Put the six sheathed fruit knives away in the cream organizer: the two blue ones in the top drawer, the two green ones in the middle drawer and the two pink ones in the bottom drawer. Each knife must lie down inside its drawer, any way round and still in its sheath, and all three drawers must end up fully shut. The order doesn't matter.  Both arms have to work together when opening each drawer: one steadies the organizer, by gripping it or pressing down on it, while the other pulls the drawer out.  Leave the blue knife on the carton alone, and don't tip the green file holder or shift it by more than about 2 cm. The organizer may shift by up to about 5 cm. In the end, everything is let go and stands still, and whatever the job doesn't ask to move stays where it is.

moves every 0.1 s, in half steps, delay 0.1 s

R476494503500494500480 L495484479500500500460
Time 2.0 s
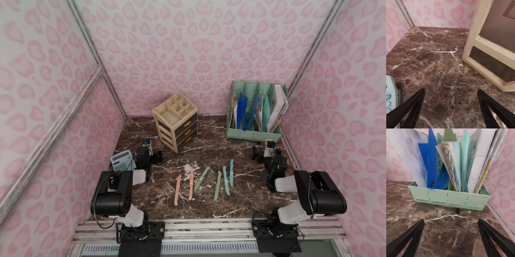C550 R598692379505520598600494496096 L436705380494554584600500506096

R453488509500488502480 L491470459500500500460
R427480514503482503489 L493454448500500500460
R414468519507478505500 L493446452500500500466
R419456524509480504500 L498458455494500499476
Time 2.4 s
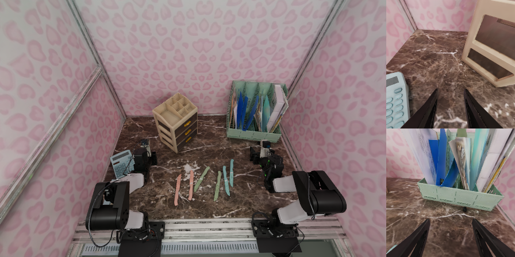C550 R589693379497523597600494505076 L436699375494551586600500507039

R422454526510482506500 L508464463487500499492
R422456526510482506500 L519460473485498499500
R417456525508482506500 L526444486487498499500
R443466519505488505500 L519452494492496500500
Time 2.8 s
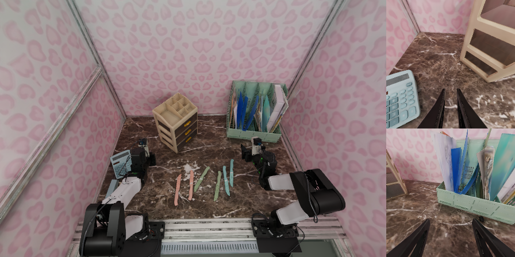C550 R575689382484520597598495518076 L437691371495553584600500506023

R441472519503488505500 L515448495492494500500
R435474521503486505500 L520446496490492500500
R417470523503482505500 L529428500489492498500
R439476520503486505500 L518436500496492499500
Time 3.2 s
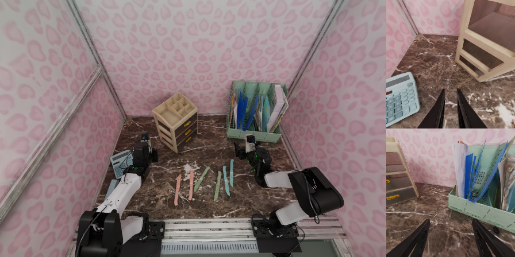C550 R565685384474518595596496527076 L442683371495557582600500506023

R438476518503486505500 L514438497494490499500
R431478520503484505500 L515444493490488500500
R411472522503478505500 L524426499490490500500
R432474517503484505500 L518444500494490499500
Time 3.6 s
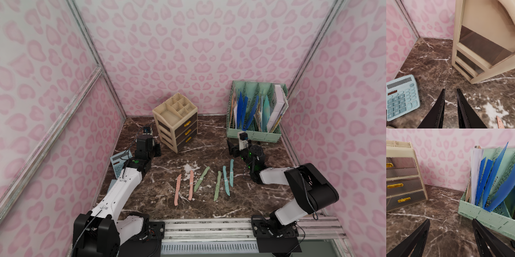C550 R554683387466516593594497534076 L447672372494558581600499508023

R434474517503484505500 L514452497492490500500
R426476517501482506500 L515458493488488501500
R408472521501476506500 L524436499488490501500
R427476514501482506500 L516444498492490502500
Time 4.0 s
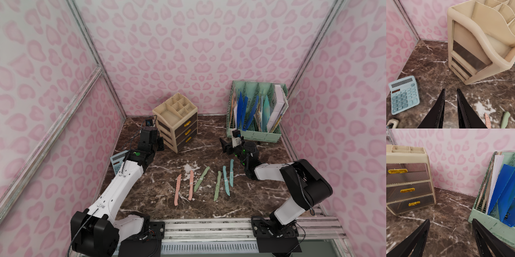C550 R542679389457514589590498544076 L453660374493560580599499510023

R429476514501482506500 L514448497492490502500
R425480513501480506500 L514454497488488503500
R408474519503476505500 L526440505488490503500
R427478512503480505500 L515450501492490502500
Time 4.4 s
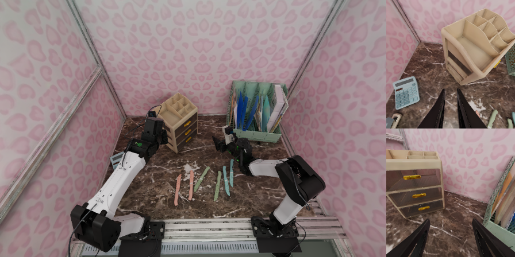C550 R533677391450513585586498551076 L457652375491562578599499512023

R427476512501480506500 L513460505492490502500
R423476511501478504500 L515468513488490503500
R405472515501476506500 L529458528488490503500
R426478508501480504500 L521470520492492502500
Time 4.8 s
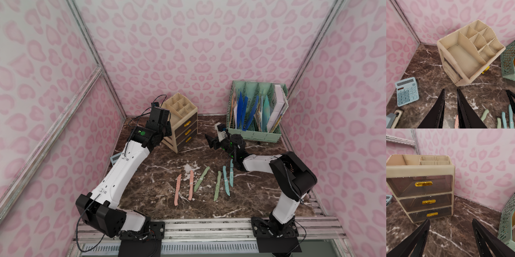C550 R522674393441511580581499559076 L461644379490563577599498515023

R426482508501480504500 L518484527493492504500
R426484510501480504500 L516494535491490504500
R417478514501478504500 L524490554493492504500
R436484506501482504500 L517496537495494503500
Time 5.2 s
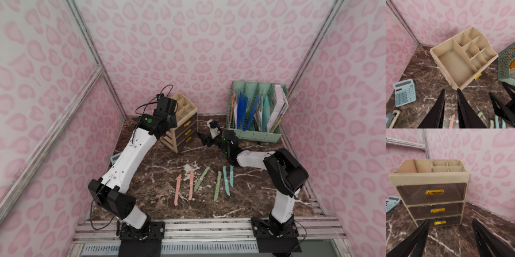C550 R511672395434509574575499567076 L467640386488565575599498517023

R453486502500486502500 L510500525495494503500
R466492502498490502500 L507498521495494503500
R468490503498490502500 L510492528498494502500
R468490503500492502500 L510500526497496503500
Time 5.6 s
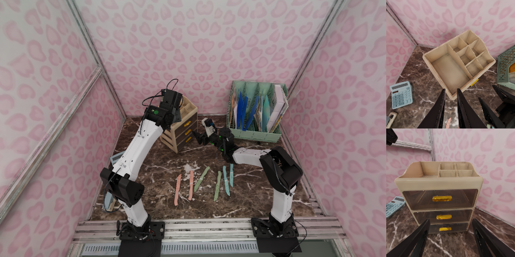C550 R505670396429509570571500571076 L470639392487567573598498518023

R472490502500492502500 L506506519495496503500
R474492502500494502500 L503502516497496503500
R476492501500494502500 L503500514
R476490501501494504500 L503500512
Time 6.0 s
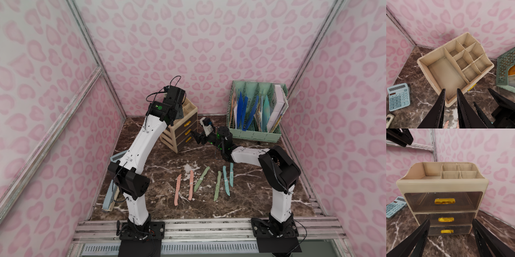C550 R502670397428509569569500572076 L472640396487568573598499519023

R476490501501494504500 L503500514
R476490501501494504500 L503502514
R480490500501494504500 L502502508
R482490502
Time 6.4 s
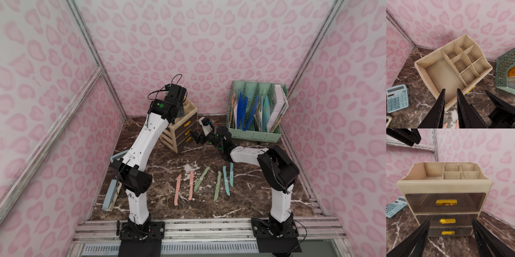C550 R501670397427509568568500574076 L473639398487568573598499519023

R484490502
R486490501
R486490501
R488492501
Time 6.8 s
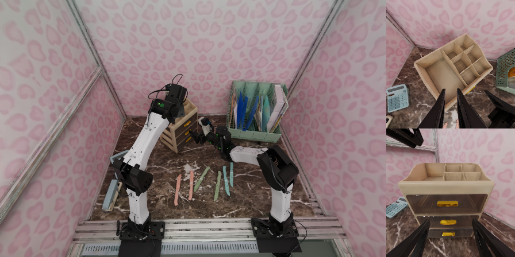C550 R500669397426508567567500574076 L473639398486568572598499519023

R492496500
hold
hold
hold
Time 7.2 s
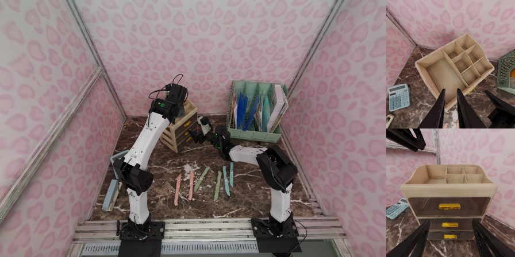C550 R499669397425507566566501575076 L473640398485568572598500520023

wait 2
L494520512
L489540523498500500500
L486564538491502498500
L482568547488502494500
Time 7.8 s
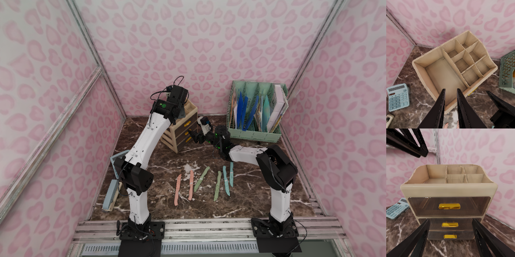C550 R499669397425507566566501575076 L473644399484569570598501521023

L487550544490504494500
L494556538486504493500
L502550534484506493500
L503528522488506492500
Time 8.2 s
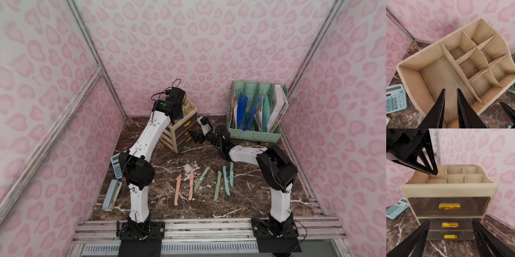C550 R499669397425507566566501575076 L470653406484574565598501522023

R486500509 L498530509488506494500
R473500518 L497532497491504496500
R473500516 L499528496493504497500
R476504513 L497530497493504497500
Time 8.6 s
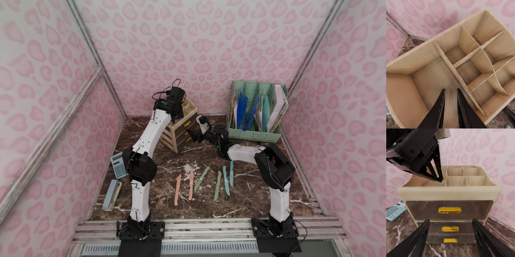C550 R496668399425506566566501575076 L470658408486577562598501521023

R483504514 L498520500
R485502518 L498518502
R490504512 L496512501
R492506510 L496514499497504497500
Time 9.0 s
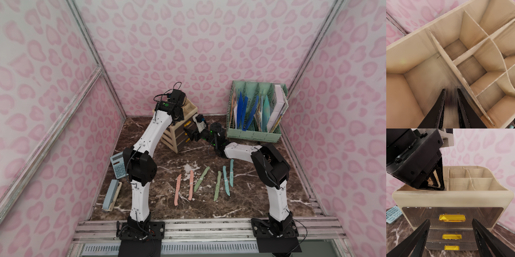C550 R492668401424507565565501576076 L470662408486578561598501521023

R492504510 L495520497495504497500
R490502512 L495526497493504497500
R491502514 L495532495493502497500
R494504512 L494532493491502498500
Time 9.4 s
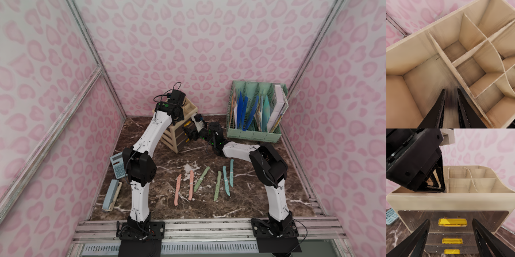C550 R491668402424507565565501576076 L471661408487577562598500521023

R497504507 L494532491491502498500
R500504502 L494532491489504498500
R500504502 L494532491489502498500
R500504502 L496532491489504498500
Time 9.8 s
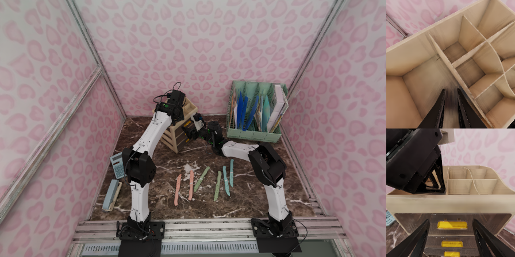C550 R490668403424507565565501576076 L471661409487577563598500521023

R500502502 L494532491489502498500
R502502502 L494532491489502498500
L493532489487502499500
L493532489487502499500
